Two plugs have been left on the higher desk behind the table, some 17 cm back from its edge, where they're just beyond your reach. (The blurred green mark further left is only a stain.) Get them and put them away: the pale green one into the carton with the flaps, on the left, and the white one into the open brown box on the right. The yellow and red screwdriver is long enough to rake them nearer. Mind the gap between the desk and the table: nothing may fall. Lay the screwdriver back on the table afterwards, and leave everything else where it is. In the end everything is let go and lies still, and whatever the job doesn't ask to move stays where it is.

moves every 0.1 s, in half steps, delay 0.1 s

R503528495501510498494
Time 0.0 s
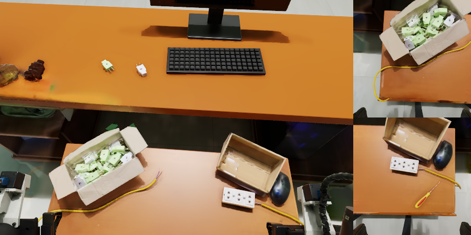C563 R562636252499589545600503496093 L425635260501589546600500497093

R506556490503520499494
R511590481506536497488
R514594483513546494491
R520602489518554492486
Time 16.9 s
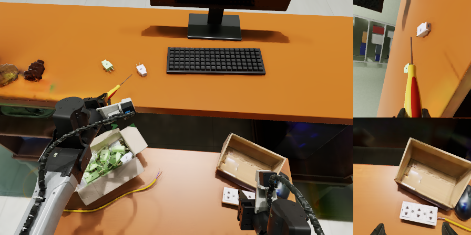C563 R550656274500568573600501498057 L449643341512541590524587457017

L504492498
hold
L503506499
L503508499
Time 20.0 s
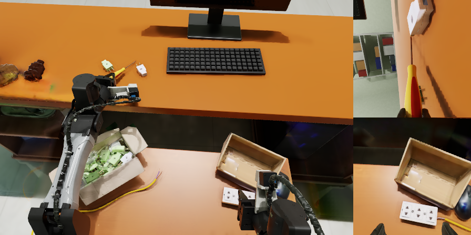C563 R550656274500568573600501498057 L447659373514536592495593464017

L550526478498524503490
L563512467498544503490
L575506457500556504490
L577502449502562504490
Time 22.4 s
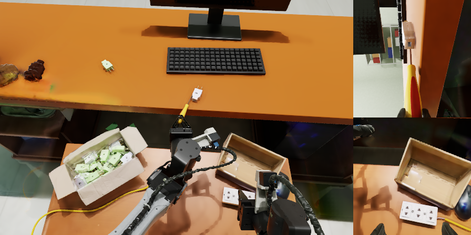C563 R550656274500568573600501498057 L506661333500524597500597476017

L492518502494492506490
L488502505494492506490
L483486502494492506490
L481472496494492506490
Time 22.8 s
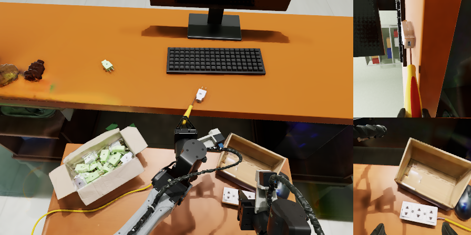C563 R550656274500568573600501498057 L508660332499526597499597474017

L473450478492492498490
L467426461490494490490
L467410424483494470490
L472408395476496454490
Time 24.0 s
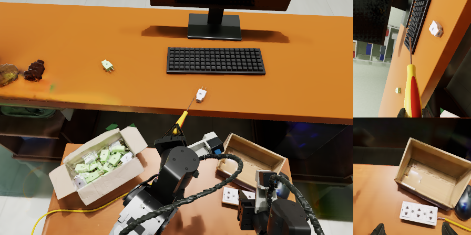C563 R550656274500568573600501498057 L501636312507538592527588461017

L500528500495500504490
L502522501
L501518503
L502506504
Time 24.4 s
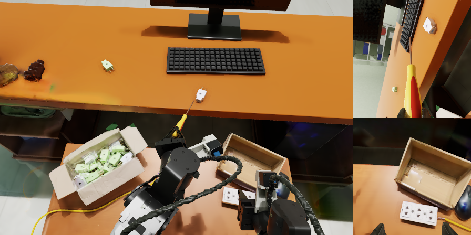C563 R550656274500568573600501498057 L501639312507541591526587459017

L502502504
L502498504
L502496504
L501496503
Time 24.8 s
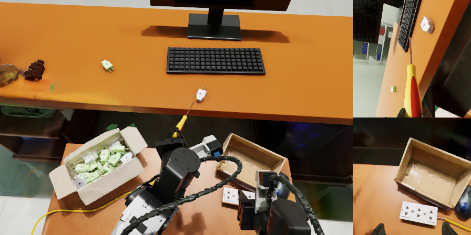C563 R550656274500568573600501498057 L501640312507541591526587459017

L502494501
L502494501
L500496500
hold
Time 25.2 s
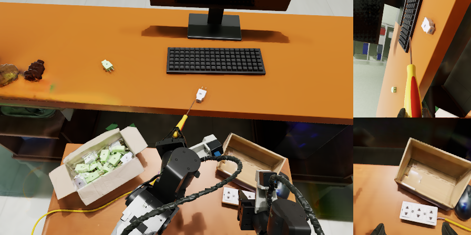C563 R550656274500568573600501498057 L501639312507540591526588459017

L473498510
L448500523500498500490
L410502536500496500490
L375498551501494498490
L359488553504494498490
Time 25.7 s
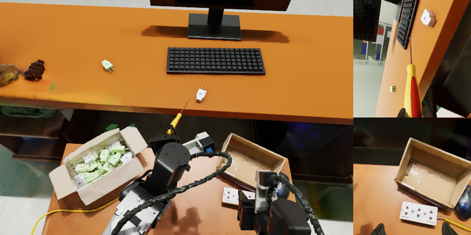C563 R550656274500568573600501498057 L494643316505542590525587458017

L360472552506498497490
L369462548509502496490
L372462547509502496490
L373468545506504497490
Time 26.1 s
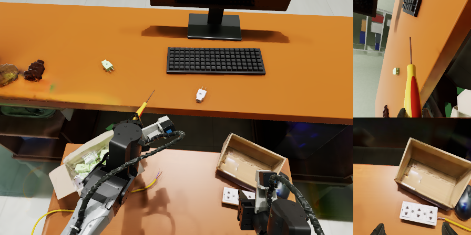C563 R550656274500568573600501498057 L469645327499543590528587459017

L377474547506504497490
L378476553506504497490
L380480561506504497490
L382490562504504498490
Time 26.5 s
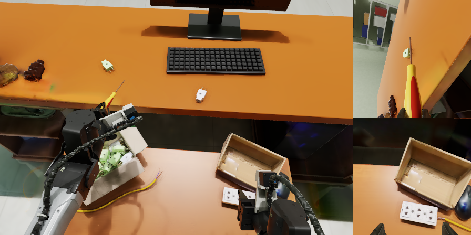C563 R550656274500568573600501498057 L443643336497542591531587461017

L384494558
L404494547503504499490
L425494535
L462496518498506499490
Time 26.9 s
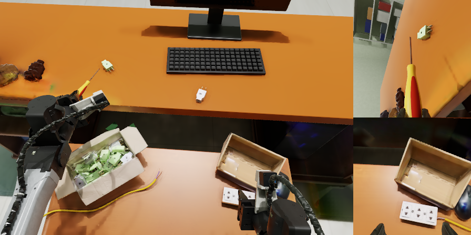C563 R550656274500568573600501498057 L426644345495540592532588464017

L489494507498508499490
L502494501498506499490
L501494498
L498494499
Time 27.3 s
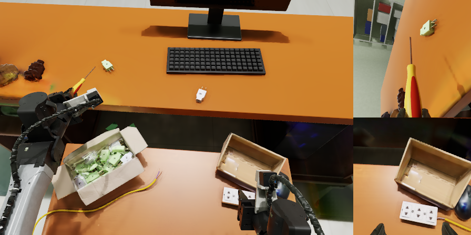C563 R550656274500568573600501498057 L423644347497540592531588463017

L498494499
L498494499
L496496500
L494500499
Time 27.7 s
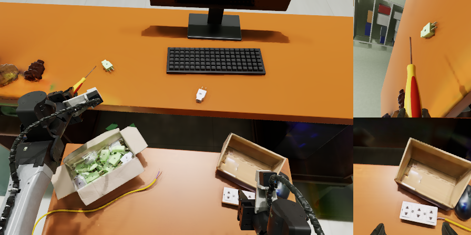C563 R550656274500568573600501498057 L424643347498540592531588463017

L496502500
L496504500
hold
hold
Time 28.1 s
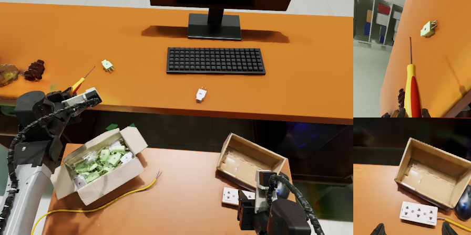C563 R550656274500568573600501498057 L423643346498540592531587462017

L494514527498498512490
L486526552496496528490
L482538580494494538490
L482550589491492543490
L486550582493490540490
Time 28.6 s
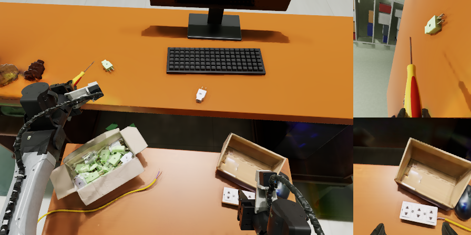C563 R550656274500568573600501498057 L420647358492539592519591463017

L493544572496492535490
L501540547498494524490
L502534533500496516490
L502536517500496509490
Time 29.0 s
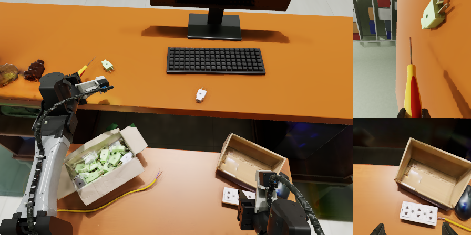C563 R550656274500568573600501498057 L419655369485539591508592462017

L503534515503496506490
L505536515504496505490
L506546513
L507546511
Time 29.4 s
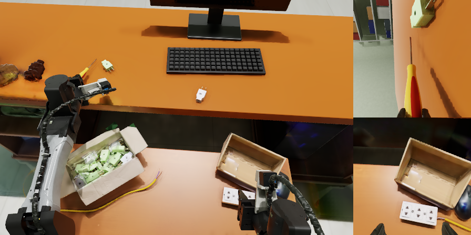C563 R550656274500568573600501498057 L418659370484538591507593463017

L508536507499498502490
L528524500499500502490
L550522494496504502490
L567518492496524502490
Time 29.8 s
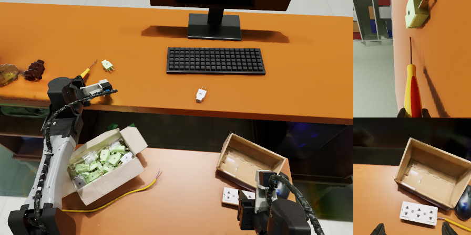C563 R550656274500568573600501498057 L418661371484536592506593465017

L576514488492544502490
L585506477492564502490
L591502469494578503490
L600500453495578501490
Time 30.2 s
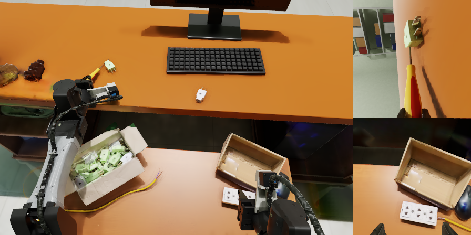C563 R550656274500568573600501498057 L429662371504534594497594466017

L602502445496574500490
L603498441496572500490
L602496443498572499490
L587492444502554497490
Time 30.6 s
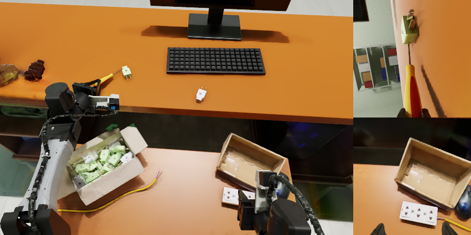C563 R550656274500568573600501498057 L439661366533533588486594470017

L571490444506534497490
L557492440508510493490
L549496443511494493490
L560496440508480493490
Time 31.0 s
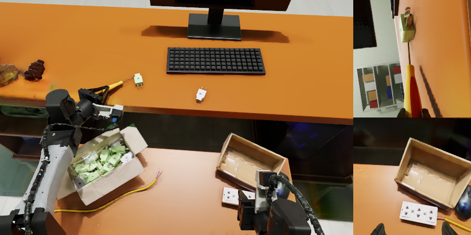C563 R550656274500568573600501498057 L445662358542529586486596475017

L565496438506468494490
L569496436503462495490
L567496435500458496490
L561500438500456496490
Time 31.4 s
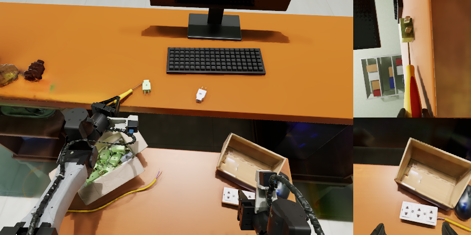C563 R550656274500568573600501498057 L455662350533526591490597477017

L555502439499454497490
L558502443499458497490
L561502445497462498490
L562502448497474498490
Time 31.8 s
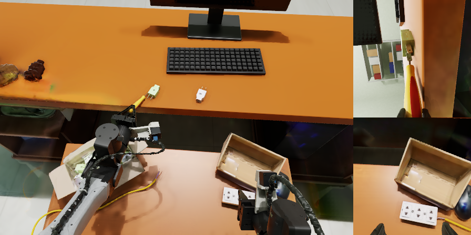C563 R550656274500568573600501498057 L470662342516524596494597477017

L560502451496484500490
L533502461496490500490
L513502473493494501490
L492488477491496500490
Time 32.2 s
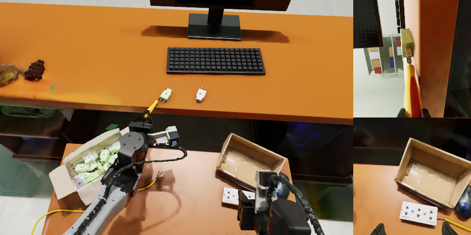C563 R550656274500568573600501498057 L478662338512523596495597477017

L486474476490496501490
L480450463486498497490
L477428452483498493490
L472410420474500474490
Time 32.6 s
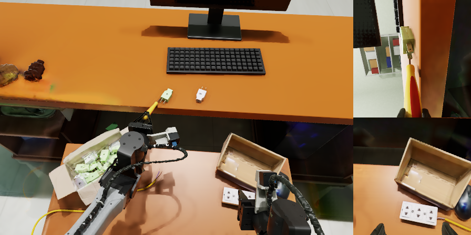C563 R550656274500568573600501498057 L477660334512530595495595470017

L471396394468500454490
L474392391473500450490
L478406400477502455490
L489458434480502470490
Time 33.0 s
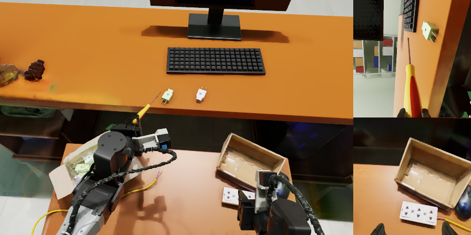C563 R550656274500568573600501498057 L472640321518535592513592462017

L497496461482500483490
L500508479487500490490
L501500487495500493490
L500490491
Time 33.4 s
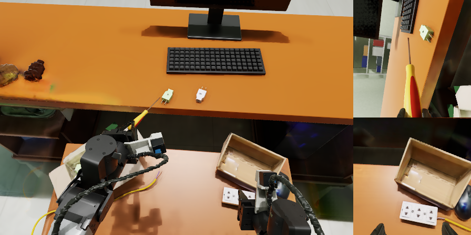C563 R550656274500568573600501498057 L472641317521542588518587455017

L498486492
L498486492
L498486492
L497488494
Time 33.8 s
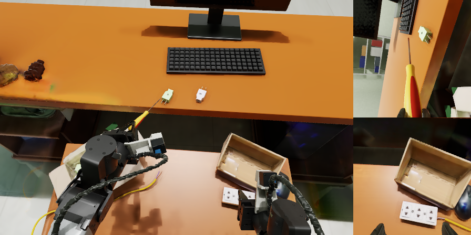C563 R550656274500568573600501498057 L472641317522541589520587455017

L499494495
hold
L498508499
L500508500
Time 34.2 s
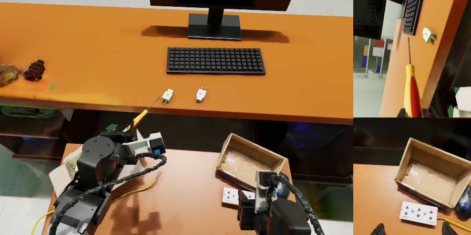C563 R550656274500568573600501498057 L472639316522540589520587456017

L499504502
hold
hold
L514526487495496488490
L527550472492492474490
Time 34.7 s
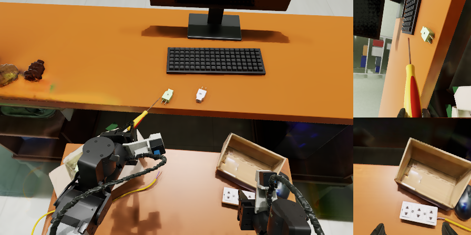C563 R550656274500568573600501498057 L471640316522541589521587455017

L548586452484486456490
L566596441481480441490
L575596437482474430490
L573592440484468422490
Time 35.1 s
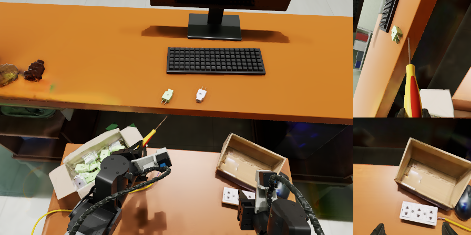C563 R550656274500568573600501498057 L480661305526549583541572444017

R487500527503502499500 L569586443485464418490
R474498554506506497500 L570584446486464416490
R458496598513512498500 L571588448484462415490
R447490626520518497500 L572602451481464416490
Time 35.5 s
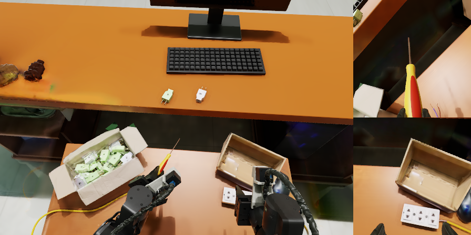C563 R546658280501569572600500498057 L491678292533549581570545445017

R447482645525524496500 L565604454480464422490
R449476650530528496500 L560594458482466426490
R450470653531528497500 L543566476491470439490
R451470651531528497500 L529548489498476455490
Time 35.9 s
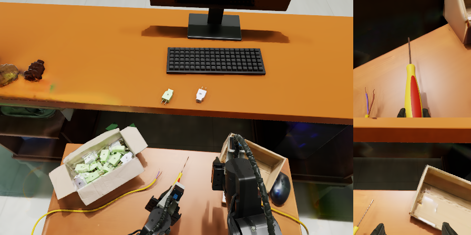C563 R536659299507564576600498492057 L500696283537550579585516450017

R450472649531528497500 L515538502503482470490
R449478646529528498500 L508538507504486481490
R450484640527528497500 L504546505503492490490
R453488632524528498500 L502550501505494496490
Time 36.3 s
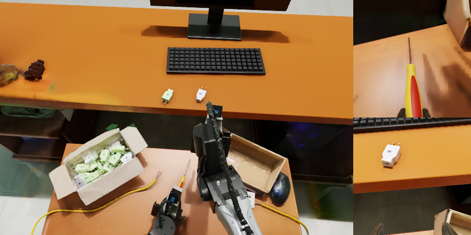C563 R524656328517552584598499481057 L502704282538545581590500457017

R462492607520524497500 L500538500504496500490
R470498584514522496500 L500524500
R487506543506516494500 L500508500504496500528
R500512516500512496500 L501510498502496501528
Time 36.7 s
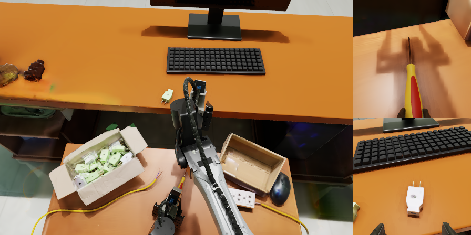C563 R517654345523542588596502473057 L503707283539543581590499457022

R507520495496508495500 L499516497500496504523
R505516496498506496500 L499520495499498506500
R504516498498506496500 L498520496499498506500
R502516497497506498500 L497514498
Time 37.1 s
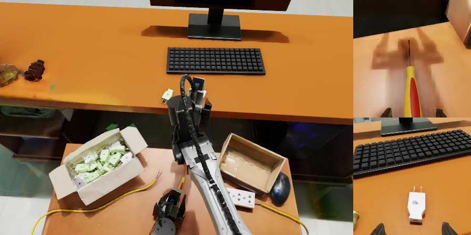C563 R518654345526542587596501472057 L503708283538543582591499458044

R501516498 L498506499
R498514499 L498504499
R497512501
R497506501
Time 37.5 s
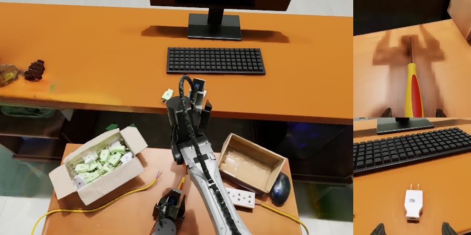C563 R518656344528543586595500469057 L502709283537543583591500459044

hold
R499492502
R499492502
R500494500
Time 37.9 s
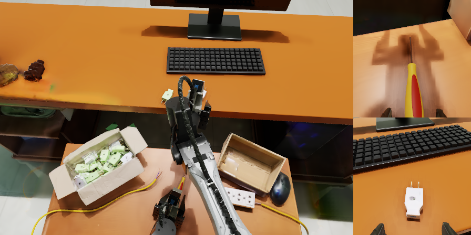C563 R518656344528543586595500469057 L502709283537543583591500459044

hold
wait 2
R506514517
R512524535
R520534550
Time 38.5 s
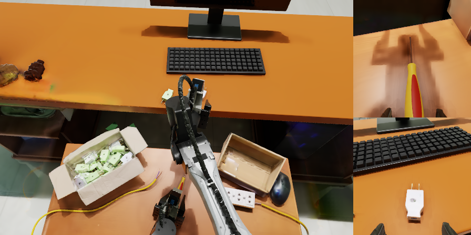C563 R518656345528542586595500469057 L502709283537543583591501459044

R523542557
R530542552
R532538546
R524538530
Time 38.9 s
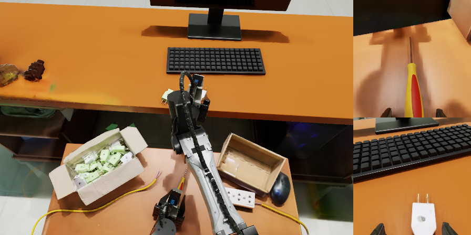C563 R519662354528542586595501468057 L502709283537543583591501459044

R514538520497496498500
R509538512497496498500
R509538512
R509534512
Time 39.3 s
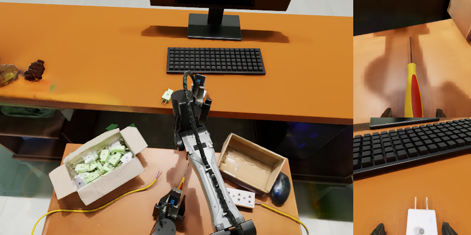C563 R521666356529542586595501468057 L502709283537543583591501459044

R509534508497496498500
R510530503492496498500
R511526501491496500500
R511528501491496500460
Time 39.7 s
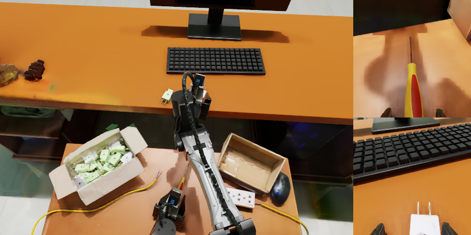C563 R521666358529539587595501468057 L502709283537543583591501459044

R511528501491498500460
R509528500491498500460
R509528500491498500474
R509526500491498500474
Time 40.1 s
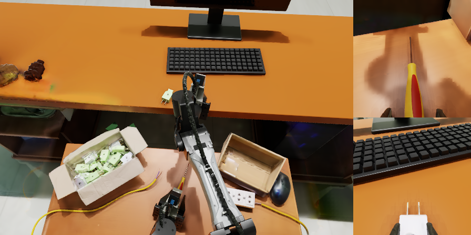C563 R521666358528539587595501469026 L502709283537543583591501459044

R509526500491498500474
R509504492491498500490
R510484483491498500490
R511462472491498500490 L500476500
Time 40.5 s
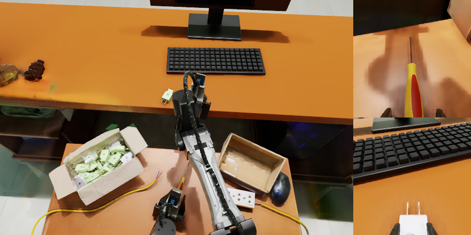C563 R521666358528540587595501469026 L502709283537543583591501459044

R514442460491500500490 L500450500
R528428438487502502490 L498424508499500502505
R541412424485506505490 L498398520501500498505
R566396400482510511490 L493378553505500496505
